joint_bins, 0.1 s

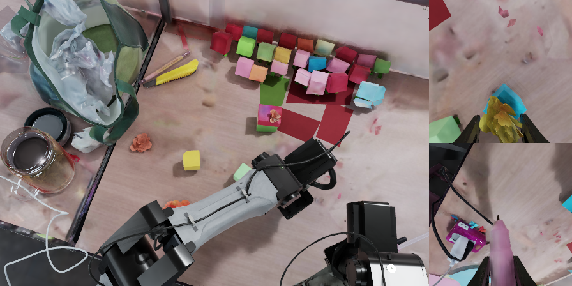R joints 14 75 63 -72 6 -117, 227 -191 155, 13 -7 -99, 76 65 5, 26. L joints -40 120 92 -45 0 0, 362 -67 71, 23 -19 -95, -63 -77 0, 45. Camera 101 20 953, 34 10 -93, 29 -96 0

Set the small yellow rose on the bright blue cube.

128 128 128 128 128 128 0 128 128 128 128 128 128 116
